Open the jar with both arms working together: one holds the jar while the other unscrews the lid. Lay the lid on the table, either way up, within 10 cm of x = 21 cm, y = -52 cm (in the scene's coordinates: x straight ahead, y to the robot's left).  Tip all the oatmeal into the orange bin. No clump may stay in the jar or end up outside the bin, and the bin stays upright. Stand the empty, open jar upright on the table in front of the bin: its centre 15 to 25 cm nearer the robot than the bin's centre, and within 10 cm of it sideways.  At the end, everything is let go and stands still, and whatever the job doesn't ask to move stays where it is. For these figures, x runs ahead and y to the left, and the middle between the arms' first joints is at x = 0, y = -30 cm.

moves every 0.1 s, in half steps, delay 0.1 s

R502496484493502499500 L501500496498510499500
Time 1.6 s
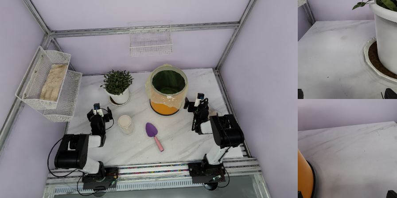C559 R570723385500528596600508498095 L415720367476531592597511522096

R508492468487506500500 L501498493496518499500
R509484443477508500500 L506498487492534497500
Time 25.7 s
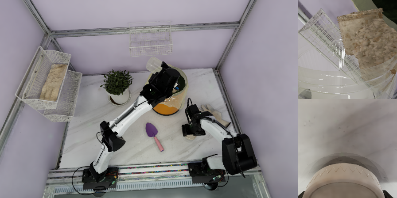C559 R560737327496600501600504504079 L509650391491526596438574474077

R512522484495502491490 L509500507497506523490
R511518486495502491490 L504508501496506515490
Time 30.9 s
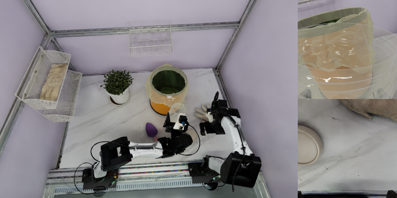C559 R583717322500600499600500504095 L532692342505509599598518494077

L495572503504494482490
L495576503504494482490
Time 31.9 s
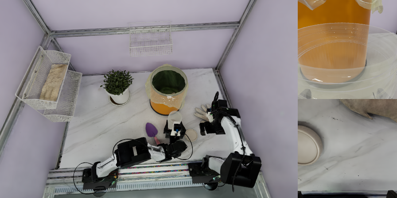C559 R583717322500600499600500504095 L533716342505505600600501495077

L488540503
L488536503
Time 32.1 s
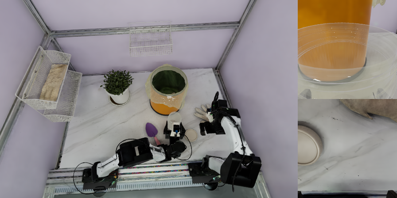C559 R583717322500600499600500504095 L533719342505505600600499495077

L488534503
L488538503499496502490
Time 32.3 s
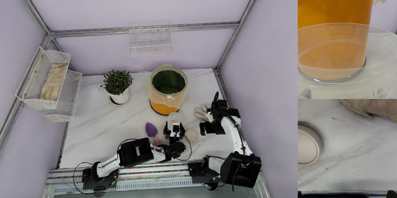C559 R583717322500600499600500504095 L533720342505504600600498495077

L488540503
L489534504
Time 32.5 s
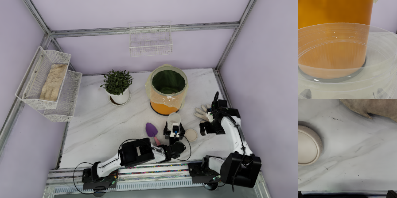C559 R583717322500600499600500504095 L533721342505504600600498495077

L489528504
L489522504
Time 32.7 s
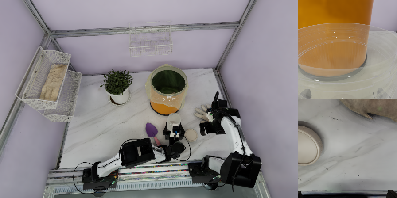C559 R583717322500600499600500504095 L533722342505505600600498495077

L489520504
L489520504
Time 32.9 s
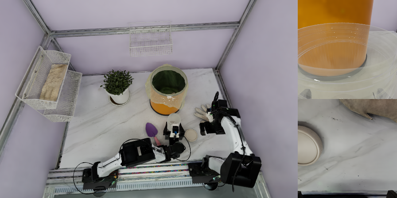C559 R583717322500600499600500504095 L533722342505504600600498495077

L489520504
L489518504
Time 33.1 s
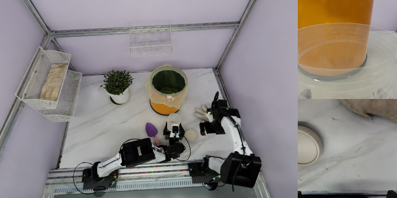C559 R583717322500600499600500504095 L533723342505505600600498495077

L490512503
L494506501
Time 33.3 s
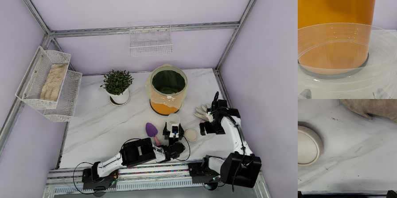C559 R583717322500600499600500504095 L532724343504505600600499496077

L496502499
hold
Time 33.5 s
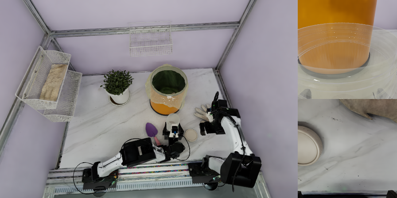C559 R583717322500600499600500504095 L531725343504505600600499496077

hold
hold
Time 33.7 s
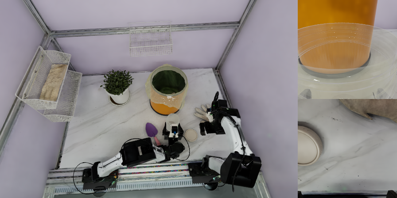C559 R583717322500600499600500504095 L531725343503505600600499497077

hold
hold
L501500498500500500520
